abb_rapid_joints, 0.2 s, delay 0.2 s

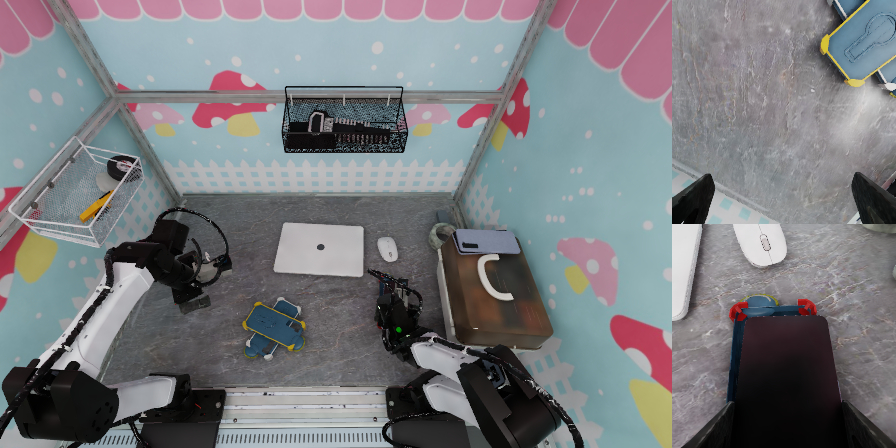R joints 27 67 10 10 27 26, 259 -261 34, 74 -14 -66, -18 -98 1, 75. L joints -4 72 66 -69 4 62, 249 276 177, 23 -9 -97, -89 -41 -17, 100. Camera -115 -71 896, 63 -1 -78, -1 -100 1
T_ROB_R: MoveAbsJ [27.0,67.3,9.7,10.2,27.4,25.8], vmax, fine, tool0;
T_ROB_R: g_MoveTo 75.0;
T_ROB_L: MoveAbsJ [-4.1,72.1,65.7,-69.4,4.2,61.8], vmax, fine, tool0;
T_ROB_L: g_MoveTo 99.6;

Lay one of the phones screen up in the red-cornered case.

T_ROB_R: MoveAbsJ [27.1,68.0,10.4,12.5,27.6,25.7], vmax, fine, tool0;
T_ROB_R: g_MoveTo 64.4;
T_ROB_L: g_MoveTo 99.8;
